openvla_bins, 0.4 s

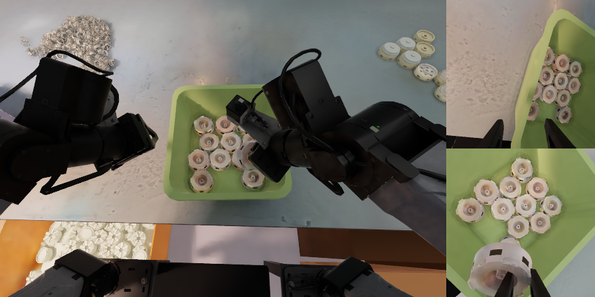R 78 0 439, -23 2 97, 64 -75 17, 19. L -166 -14 441, 19 -6 98, 88 -43 -20, 48. Camera 578, -1 -43 -90

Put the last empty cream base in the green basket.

107 160 196 78 155 100 15 71 118 130 130 105 78 138
